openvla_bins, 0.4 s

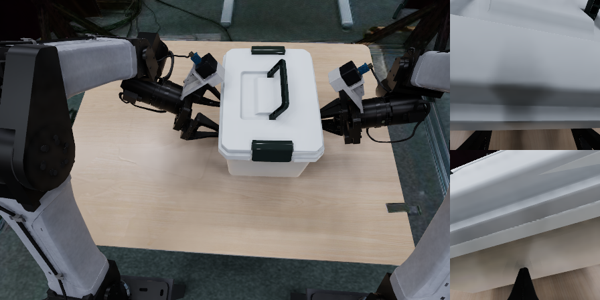R 179 -61 565, -94 10 34, 17 -73 67, 0. L -7 -68 561, 89 31 32, -5 79 -61, 84. Camera 584, -4 -44 -90

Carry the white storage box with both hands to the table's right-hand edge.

166 131 125 128 141 152 0 166 127 124 132 129 128 228
